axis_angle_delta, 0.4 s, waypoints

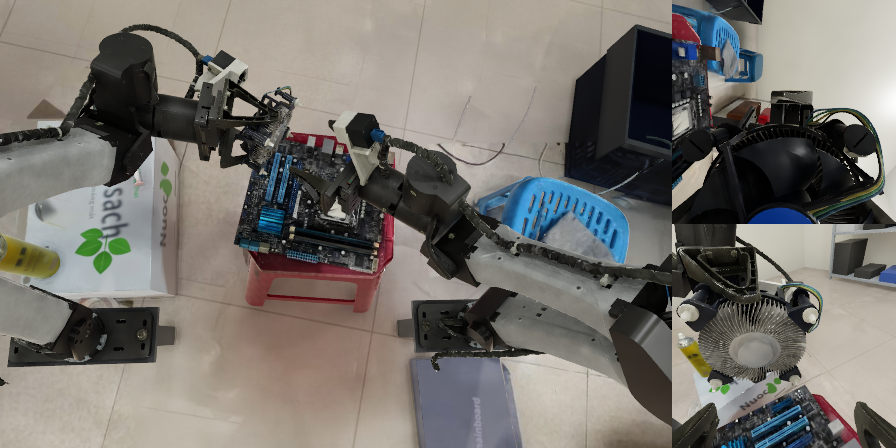R 246 -41 625, 57 79 -21, 79 -60 -11, 92. L 262 28 639, -12 -99 -10, 11 -11 99, 88. Camera -6 -1 1219, 23 -10 -97, -3 -99 10

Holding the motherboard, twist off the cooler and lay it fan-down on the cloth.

right position: -0.1 1.6 4.4; rotation: 0.46 -0.84 0.30 13.0; gripper: 9.3
left position: 0.8 -0.2 3.3; rotation: -0.79 -0.61 -0.07 8.0; gripper: 7.2
